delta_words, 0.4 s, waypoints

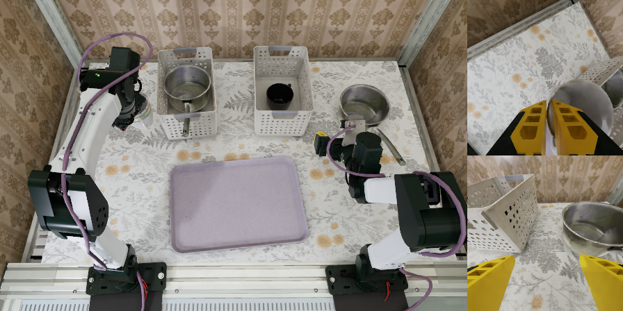R 298 869 547, -13 40 91, 99 6 11, 94. L -289 751 532, -28 89 36, 53 -17 83, 7. Camera 956, 0 88 48, 100 0 0

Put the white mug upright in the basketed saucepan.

R right 0 L right 26 up 37 away 72 tipaway 9 cw 10 tipleft 1 close 7
